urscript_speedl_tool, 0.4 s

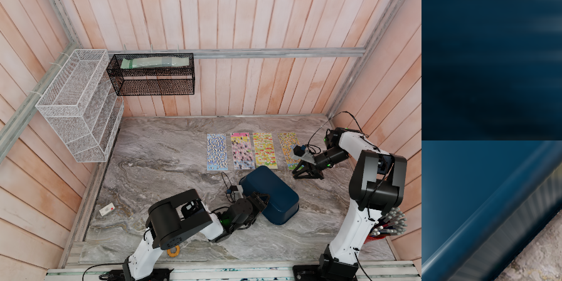R 333 776 454, -69 72 -7, 11 20 97, 20. L 196 827 359, 75 36 56, 30 -93 21, 75. Camera 874, 0 78 63, 100 1 0

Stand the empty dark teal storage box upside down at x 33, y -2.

speedl(in_tool([0.000, -0.001, -0.001, -0.01, 0.00, 0.00]), a=5) # right
rq_move(200) # right
speedl(in_tool([-0.003, 0.035, -0.017, -0.07, 0.00, -0.01]), a=5) # left
rq_move(159) # left
